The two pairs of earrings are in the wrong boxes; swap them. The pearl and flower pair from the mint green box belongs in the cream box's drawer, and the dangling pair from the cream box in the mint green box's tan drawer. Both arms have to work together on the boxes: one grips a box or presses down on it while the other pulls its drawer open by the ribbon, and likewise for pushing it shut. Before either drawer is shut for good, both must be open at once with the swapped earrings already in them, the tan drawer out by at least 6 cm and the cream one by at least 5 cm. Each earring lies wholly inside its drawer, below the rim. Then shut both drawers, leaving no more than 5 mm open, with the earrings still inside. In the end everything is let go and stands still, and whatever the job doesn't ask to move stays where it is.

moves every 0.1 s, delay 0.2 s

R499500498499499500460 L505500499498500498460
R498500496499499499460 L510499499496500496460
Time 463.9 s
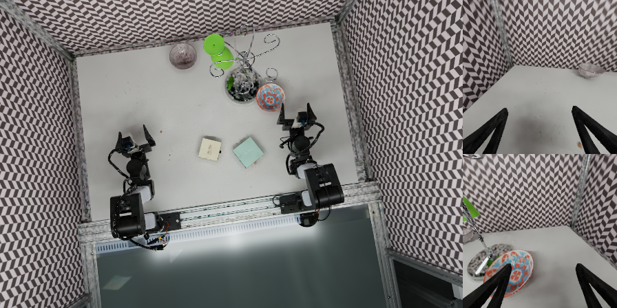C584 R559841334496509599600505504095 L402845308472514595596496529095

R495500492498498499460 L523498498491500492460
R493498488497496499474 L532497497486500489460
R490498483495495498482 L538500496481499486460
R487499480493493497495 L538508493476497484479
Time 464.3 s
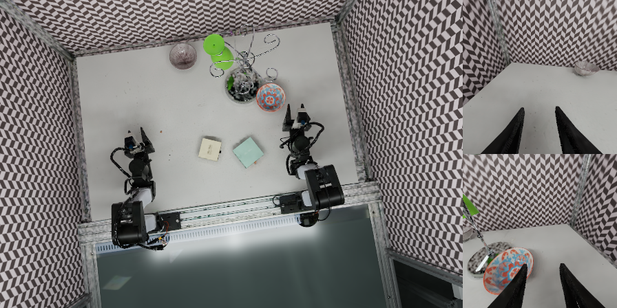C584 R559842333496511599600504504048 L405845308474518595596494528046

R483505476490491496500 L537519489471496483500
R483512473488490494500 L537524486469495484500
R482517471486490493500 L536522484469495484500
R482521470485490492500 L537518483471495484500
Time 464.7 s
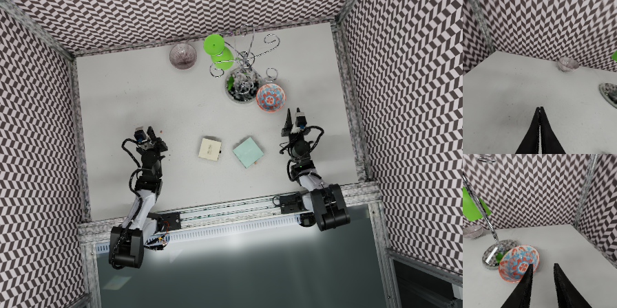C584 R556838328491513599600504509030 L421839309482533593596483524002

R482522469484490492500 L536516483472495484500
R484524469484490492500 L537518482472495485500
R485525469484491492500 L538517482472496485500
R486525469484491492500 L541514482473497484500
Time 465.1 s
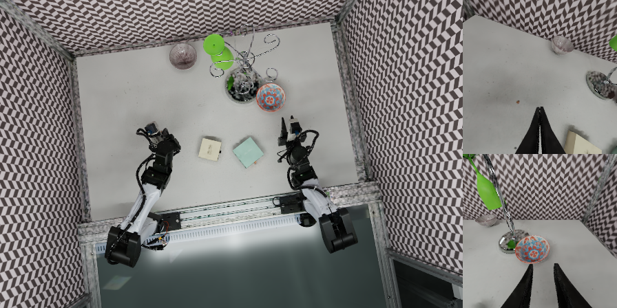C584 R550838319480523595598501520030 L437842307492560580591473530002

R486524469484491492500 L543512483473497484500
R487520470485491492500 L544511482473498483500
R487517471487492493500 L545511482473498483500
R487512472488492494500 L545511482474498483500
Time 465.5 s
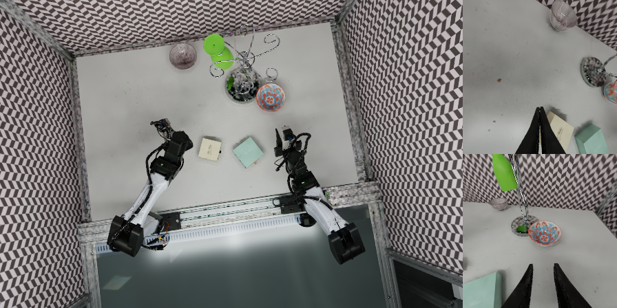C584 R544844309471536589595499531030 L451844305502577563586466538002

R492505482492496496500 L531509484480498488500
R494504483493497496500 L532508484480499488500
R492504482493497496500 L535507484479499487500
R493500486495498498500 L530504488484500490500
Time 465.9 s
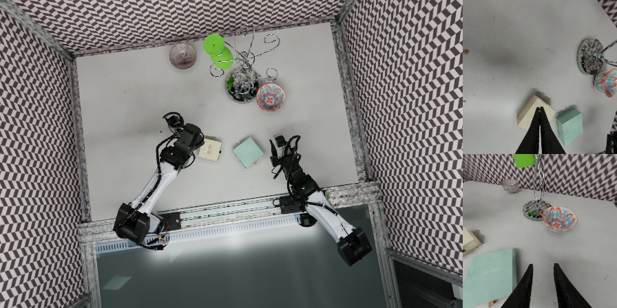C584 R539849300465548580591497541030 L463847303515588546580462546002

R493500485494498498500 L534505487483500489500
R492500484494498498500 L536506485480500488500
R493497487496498499500 L530503489484500490500
R493500485495497499500 L533505488482500489500
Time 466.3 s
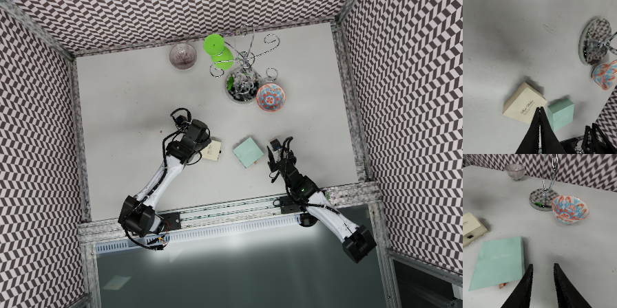C584 R536853294463556574588496547030 L473848301525591533576461552002

R492502483494497499500 L536506485480500487500
R493498487496498499500 L531504489484500490500
R491499486496498499500 L535506487482501489500
R491501485495498499500 L538505485480501487500
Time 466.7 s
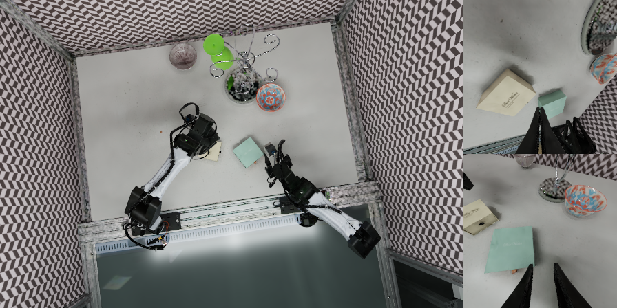C584 R534855289461562568585497552030 L482850300534592521571460557002

R492500488496498499500 L531503488483500489500
R492501488496499499500 L533505486482500489500
R493499490496499500500 L533504486482500489500
R492498490497499500500 L533502489483501489500
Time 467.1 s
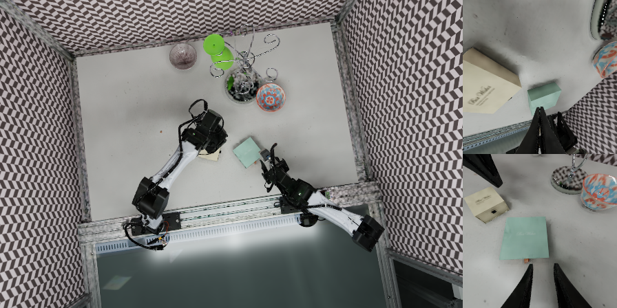C584 R530858282458568560581498559030 L493852299546589507566461564002

R494496494498500500500 L530503488484501490500
R494495496499500501500 L525503489485501491500
R495494498 L523502490487500492500
R495493499500501502500 L520501491489500493500
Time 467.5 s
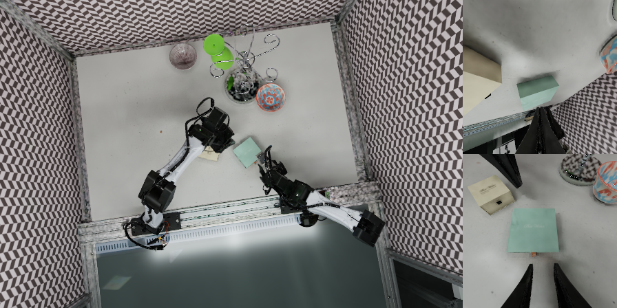C584 R529861278457572555579499562030 L501854298555584495563463568002

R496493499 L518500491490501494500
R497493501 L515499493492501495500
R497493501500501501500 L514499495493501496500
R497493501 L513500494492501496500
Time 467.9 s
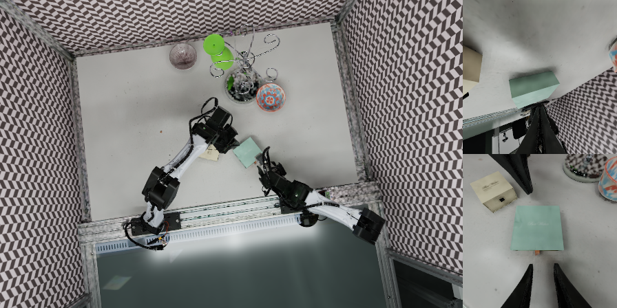C584 R528862277457573553578500563030 L506855296560579489560465571002

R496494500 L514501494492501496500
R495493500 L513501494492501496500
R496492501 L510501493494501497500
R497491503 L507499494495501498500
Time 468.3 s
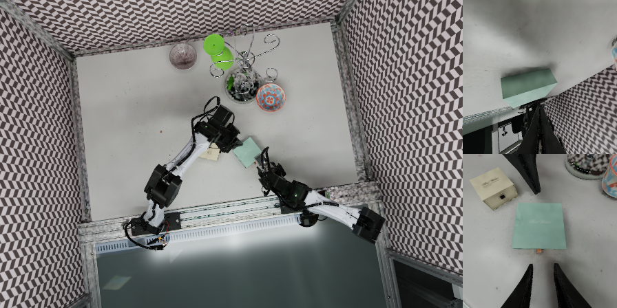C584 R527863276457574552578500563030 L509856296562577486559465573002

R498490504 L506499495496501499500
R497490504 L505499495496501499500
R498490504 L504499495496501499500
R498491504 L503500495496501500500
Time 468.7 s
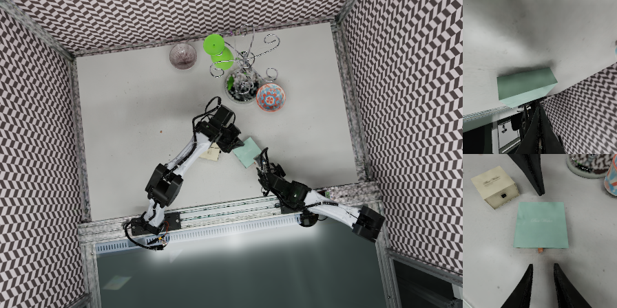C584 R527863275457574552578501563030 L510856296564575484559466573002

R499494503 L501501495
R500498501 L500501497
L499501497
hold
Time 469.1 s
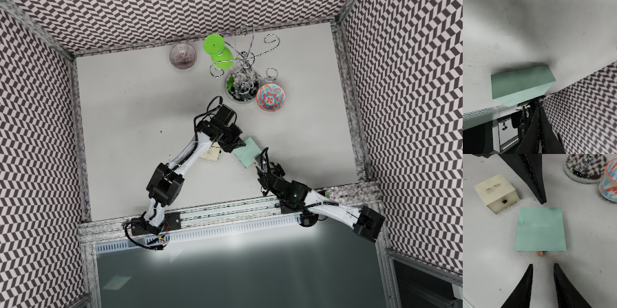C584 R527861276457573554578501562030 L512855296565574482559466573002

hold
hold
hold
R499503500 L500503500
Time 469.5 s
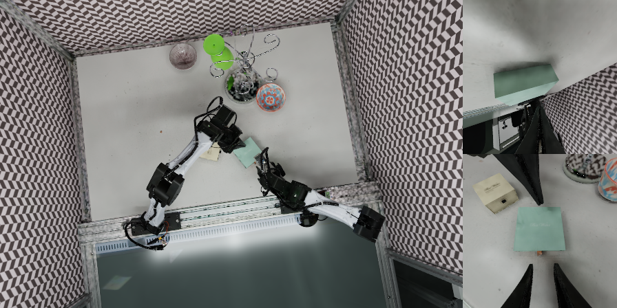C584 R527861276457573554579500562030 L511856295564574481559468574002

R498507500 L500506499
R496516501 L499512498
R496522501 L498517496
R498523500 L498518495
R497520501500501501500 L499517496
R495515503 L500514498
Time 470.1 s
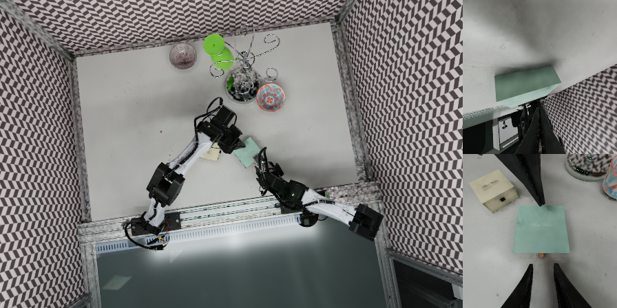C584 R526864276458574553579500562030 L511857294564575481559468574002

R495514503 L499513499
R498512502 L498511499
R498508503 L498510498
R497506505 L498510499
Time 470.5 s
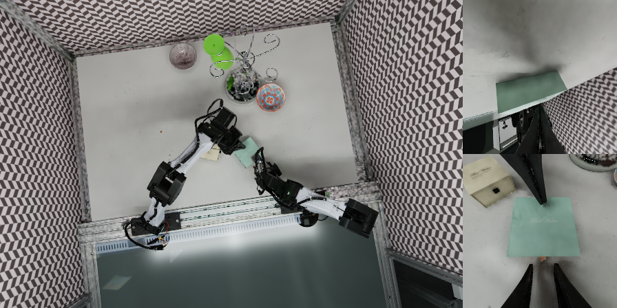C584 R525869277459574553579500562030 L511860294564574481559468574002

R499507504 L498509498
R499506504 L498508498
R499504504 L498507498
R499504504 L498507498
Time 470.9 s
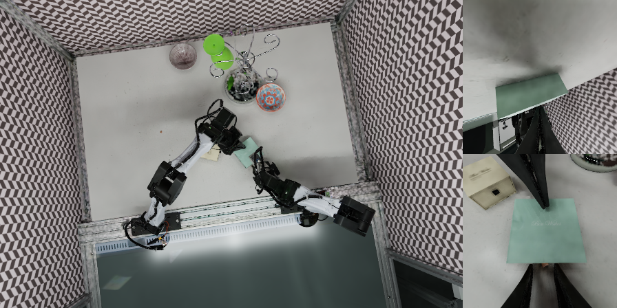C584 R523870278458573554579500561030 L511861294564574481559468574002

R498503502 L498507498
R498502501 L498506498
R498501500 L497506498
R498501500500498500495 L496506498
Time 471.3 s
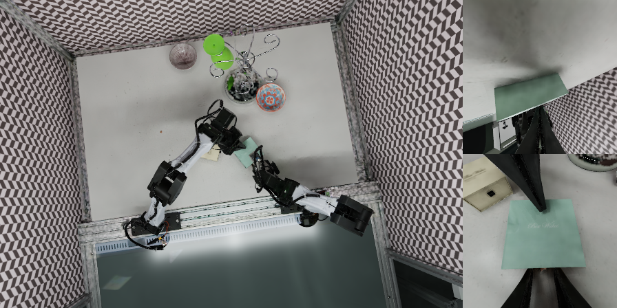C584 R523871279459573554580500560030 L512861294565574481559467574002

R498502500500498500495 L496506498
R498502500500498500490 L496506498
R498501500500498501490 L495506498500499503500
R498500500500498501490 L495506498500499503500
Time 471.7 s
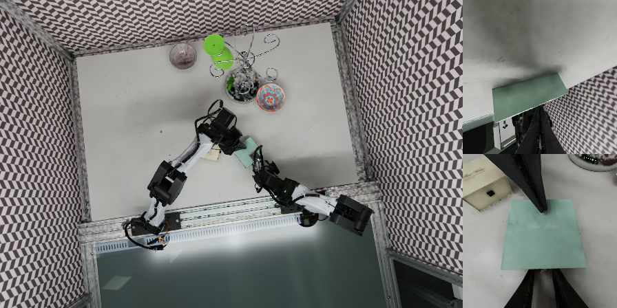C584 R523871279459573554580500560026 L512861294566573481559466573002

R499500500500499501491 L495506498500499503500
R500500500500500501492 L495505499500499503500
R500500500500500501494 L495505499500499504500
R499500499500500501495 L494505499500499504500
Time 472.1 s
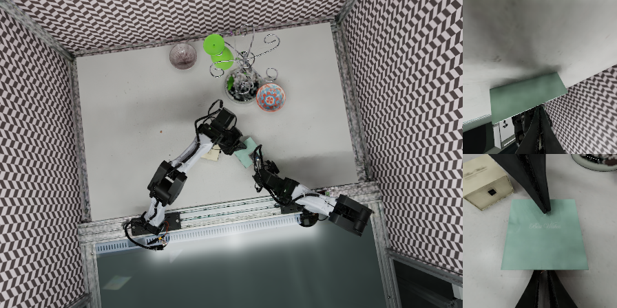C584 R523871279459574553579500561011 L513861294567572481558465573002

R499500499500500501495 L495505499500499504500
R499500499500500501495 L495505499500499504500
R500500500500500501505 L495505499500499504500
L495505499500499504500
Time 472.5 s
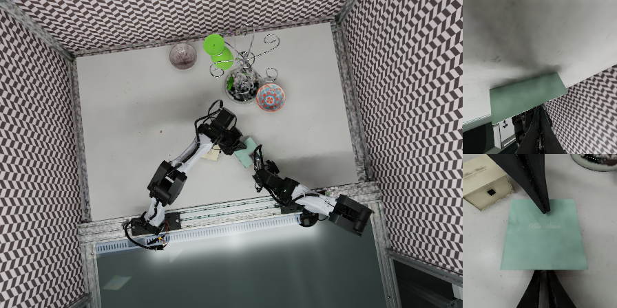C584 R523871279459574553579500561010 L513861294567572481558465573002

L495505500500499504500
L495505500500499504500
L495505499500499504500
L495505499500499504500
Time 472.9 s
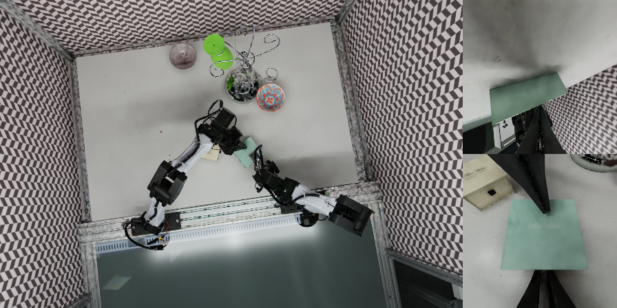C584 R523871279458573554579500561010 L513861294567572481558465573002

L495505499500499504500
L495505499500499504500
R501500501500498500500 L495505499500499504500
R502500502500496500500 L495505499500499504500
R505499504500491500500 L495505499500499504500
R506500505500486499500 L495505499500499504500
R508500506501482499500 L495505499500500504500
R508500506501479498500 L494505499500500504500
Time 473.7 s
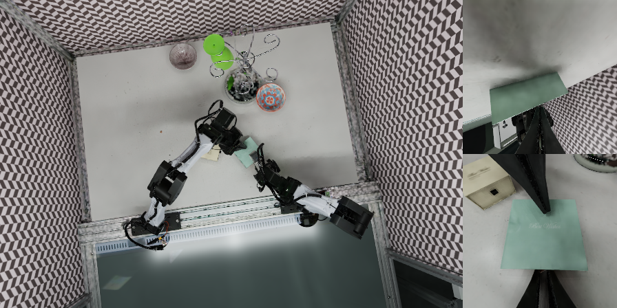C584 R523871280455573552577502564010 L513861294567572481558465574002

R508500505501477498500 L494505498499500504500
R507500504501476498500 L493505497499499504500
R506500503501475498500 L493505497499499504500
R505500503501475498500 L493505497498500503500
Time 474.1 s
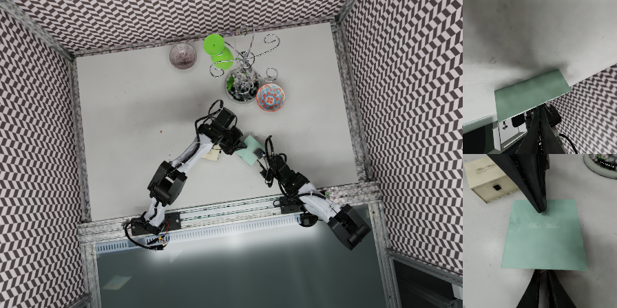C584 R527871283446573542564503577011 L513861294567572483558464573002

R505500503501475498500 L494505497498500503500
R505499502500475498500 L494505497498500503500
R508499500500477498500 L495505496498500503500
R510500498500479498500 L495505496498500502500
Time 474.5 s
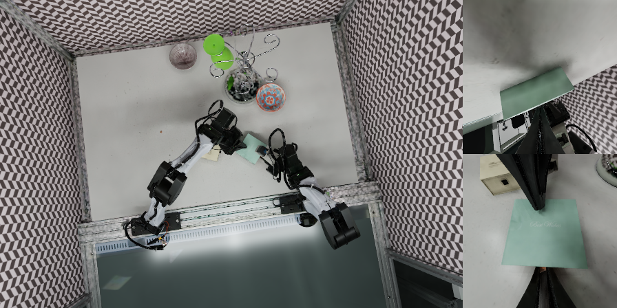C584 R530871286438572532548503587011 L513861295566573483558464573002

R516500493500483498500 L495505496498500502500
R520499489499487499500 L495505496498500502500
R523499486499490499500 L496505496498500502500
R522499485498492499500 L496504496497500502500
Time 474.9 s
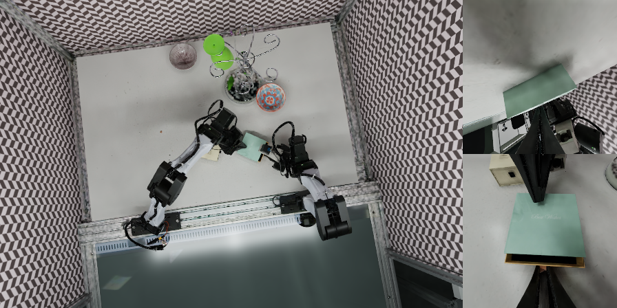C584 R534871288434572524535501594010 L512861295566573484558464573002

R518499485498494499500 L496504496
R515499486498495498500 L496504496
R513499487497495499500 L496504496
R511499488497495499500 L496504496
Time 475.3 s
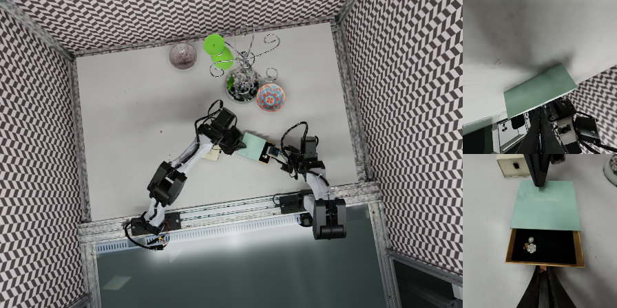C584 R541871286433571522532501595010 L512862295566574484558464573002

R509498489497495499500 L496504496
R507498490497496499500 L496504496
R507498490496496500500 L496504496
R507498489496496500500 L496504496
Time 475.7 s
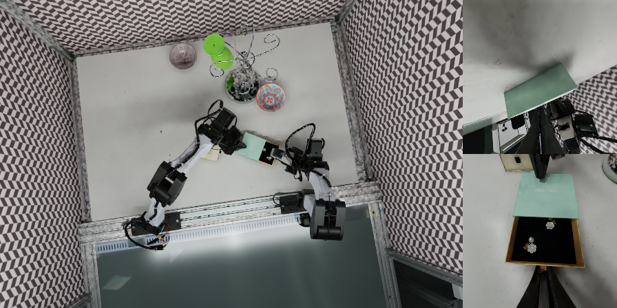C584 R545871285434572522532500595010 L512862295566574484558464573002

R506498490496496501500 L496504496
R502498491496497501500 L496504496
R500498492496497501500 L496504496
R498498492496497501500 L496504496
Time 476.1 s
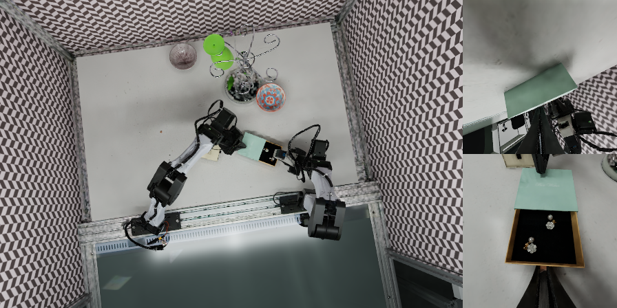C584 R548871284434572522531499595010 L512862295566574484558464573002

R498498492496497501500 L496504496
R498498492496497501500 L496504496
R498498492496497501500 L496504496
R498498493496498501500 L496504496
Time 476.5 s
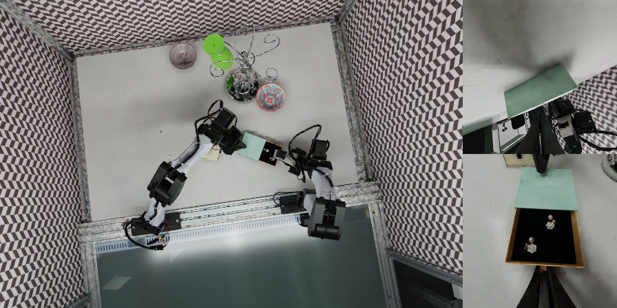C584 R548871284434572522530498595010 L512862295566574484558465573002

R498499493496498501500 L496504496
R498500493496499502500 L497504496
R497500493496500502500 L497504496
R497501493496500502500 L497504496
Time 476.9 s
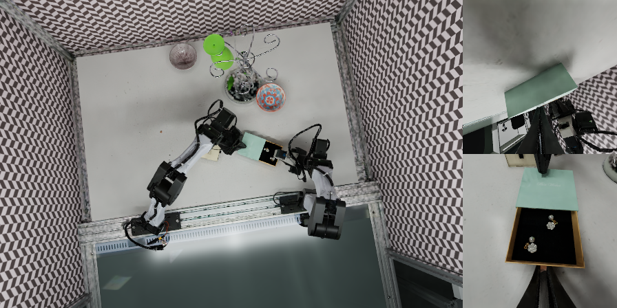C584 R548870284435573521529498596010 L512862295566574484558465573002

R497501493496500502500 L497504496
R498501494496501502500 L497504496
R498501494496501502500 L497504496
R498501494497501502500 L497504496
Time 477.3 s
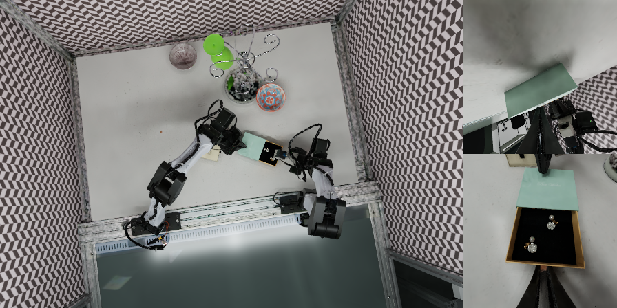C584 R548870284434573520528498596010 L512862295566574484558465573002

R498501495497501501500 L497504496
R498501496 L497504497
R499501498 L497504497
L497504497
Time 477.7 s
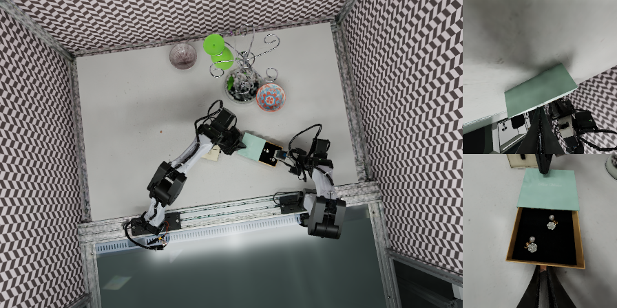C584 R548870283434572519528500596010 L512861294566574483558465573002

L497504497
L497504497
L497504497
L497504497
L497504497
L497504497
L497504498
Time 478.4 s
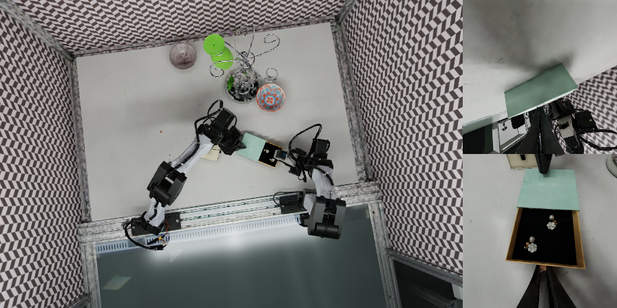C584 R548870283434572519529502596010 L512862294565574483558465574002

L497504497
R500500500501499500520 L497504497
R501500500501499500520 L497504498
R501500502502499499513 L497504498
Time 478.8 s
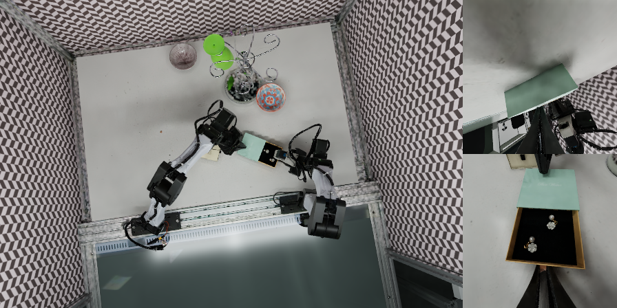C584 R548870283433572519529502596010 L512862294565574483558465574002

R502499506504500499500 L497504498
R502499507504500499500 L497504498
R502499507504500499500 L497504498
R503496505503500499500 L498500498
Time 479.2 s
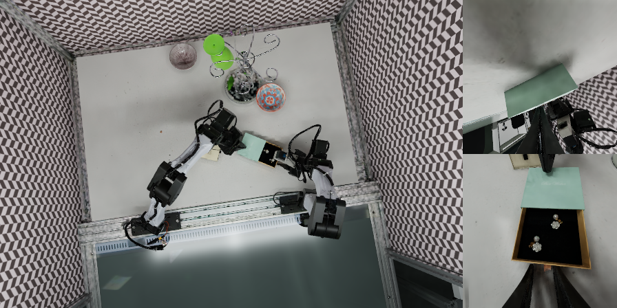C584 R547871281433572517529505596029 L512862294565574483558465574002

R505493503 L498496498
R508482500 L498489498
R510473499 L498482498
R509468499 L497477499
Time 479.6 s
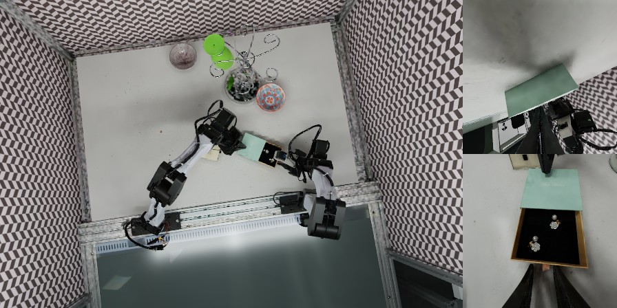C584 R548870281433572518529503596029 L512861294565574482558466574002

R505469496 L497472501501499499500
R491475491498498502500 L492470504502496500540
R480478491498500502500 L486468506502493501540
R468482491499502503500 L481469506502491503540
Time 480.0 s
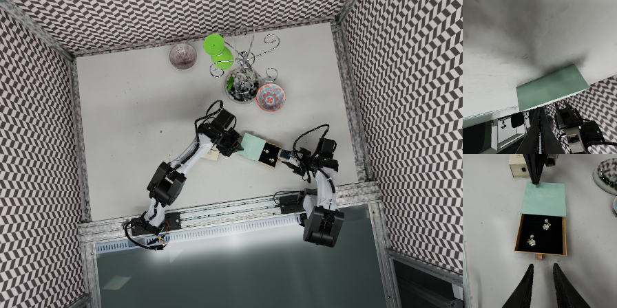C584 R551861283434572521530499595029 L509861292560577479560473576011

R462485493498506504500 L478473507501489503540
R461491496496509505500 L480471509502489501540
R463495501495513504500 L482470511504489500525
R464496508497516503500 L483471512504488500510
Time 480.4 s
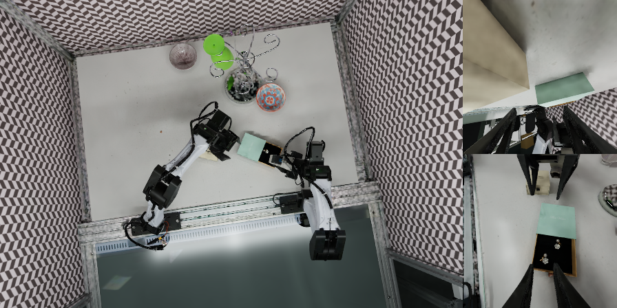C584 R539855278430569518523497597029 L500861290551583480557484581077

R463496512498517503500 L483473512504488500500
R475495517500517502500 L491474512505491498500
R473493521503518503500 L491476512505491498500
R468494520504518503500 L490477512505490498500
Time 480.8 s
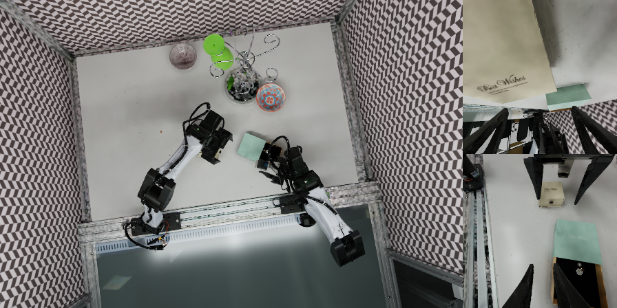C584 R526855272428568515523503597029 L491860290545588483549492587093

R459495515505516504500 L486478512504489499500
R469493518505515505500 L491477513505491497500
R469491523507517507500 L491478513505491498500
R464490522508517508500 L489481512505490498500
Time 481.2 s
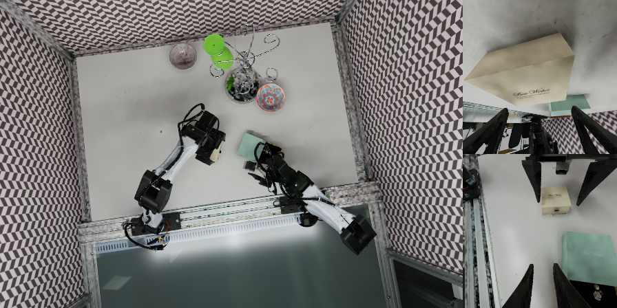C584 R515856270430569517527505596029 L484860289538591485543497590094

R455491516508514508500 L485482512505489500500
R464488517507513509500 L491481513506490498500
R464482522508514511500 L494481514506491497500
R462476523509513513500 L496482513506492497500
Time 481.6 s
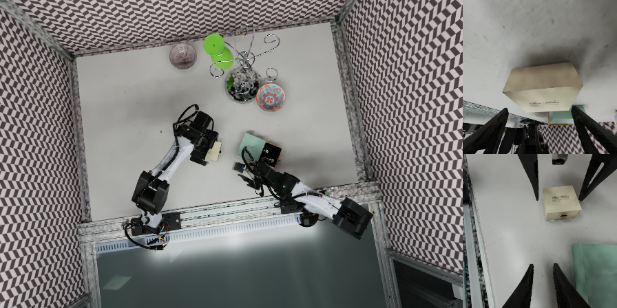C584 R506861269432571520532504595029 L478862289532594485535502594094

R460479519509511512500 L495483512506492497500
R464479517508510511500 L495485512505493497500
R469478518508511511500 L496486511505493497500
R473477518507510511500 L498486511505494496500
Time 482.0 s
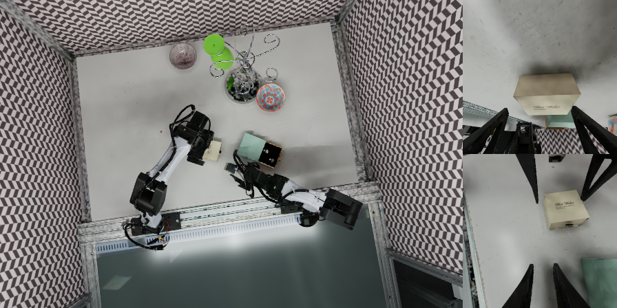C584 R498863269432569525537503593029 L474862289529595487530504595094

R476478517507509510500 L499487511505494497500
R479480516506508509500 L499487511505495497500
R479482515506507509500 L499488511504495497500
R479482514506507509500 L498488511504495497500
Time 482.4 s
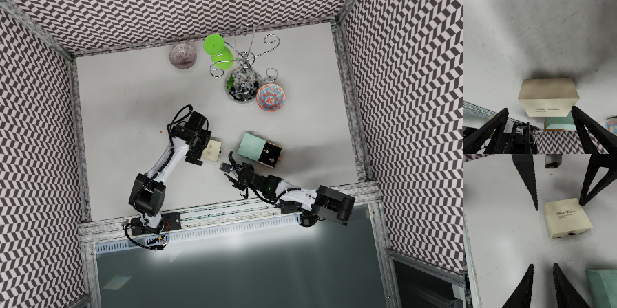C584 R494863270431567529540502592029 L472862290528595488527504596094

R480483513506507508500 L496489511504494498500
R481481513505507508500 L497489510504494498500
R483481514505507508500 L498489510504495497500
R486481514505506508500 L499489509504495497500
